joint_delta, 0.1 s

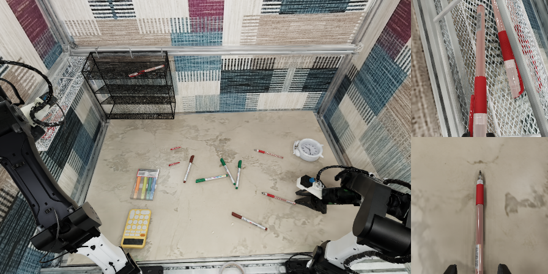R joints -30 88 43 -53 -48 -102, 236 -299 64, 28 69 -67, 93 -38 0, 32. L joints 38 99 136 -81 -4 69, 309 554 411, 51 50 -70, -29 -66 -69, 13. Camera -113 56 880, 63 -1 -78, -3 -100 -1

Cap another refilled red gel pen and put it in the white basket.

R500500500500500500499 L479509489539479475487
